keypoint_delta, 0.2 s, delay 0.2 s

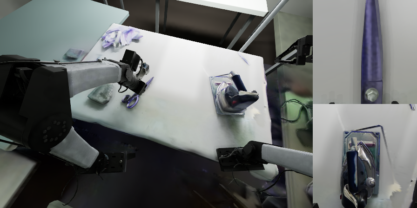R 429 244 257, 0 88 47, 100 -1 2, 95. L -84 528 320, 19 94 28, 82 0 -57, 55. Camera 562, 2 92 39, 100 -2 0

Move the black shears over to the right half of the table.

L501520496492503495499504489
